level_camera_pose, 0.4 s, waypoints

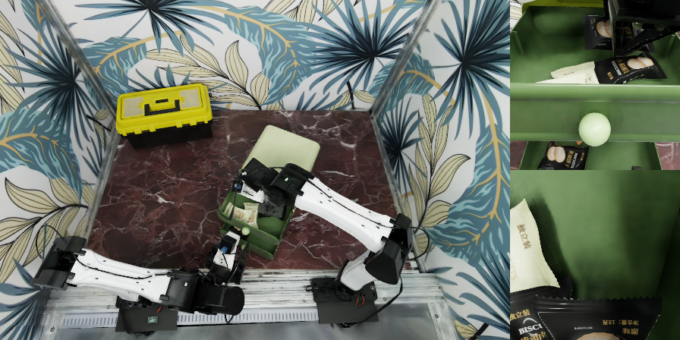R 56 757 345, -3 94 35, 26 -33 91, 41. L -39 771 212, 41 34 84, 90 -3 -43, 44. Camera 962, 1 86 51, 100 -1 0
R514689336497594535526467591041 L490693303541534584590497457044

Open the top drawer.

R517691336503594534524467591038 L490694303540536585590500457044
